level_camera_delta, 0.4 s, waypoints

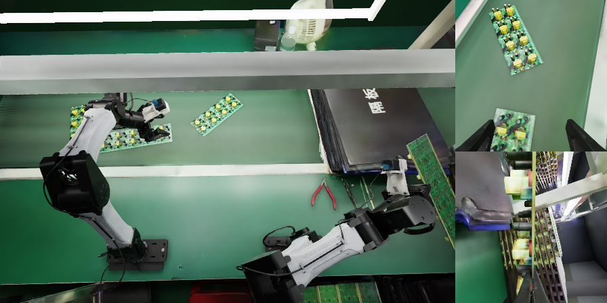R 520 584 147, 87 16 47, 30 -93 -23, 3. L -238 729 421, 62 74 26, 35 4 -94, 77. Camera 859, 0 92 40, 100 0 0

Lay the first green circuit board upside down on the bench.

R532512458497518494497 L472515496491504510501
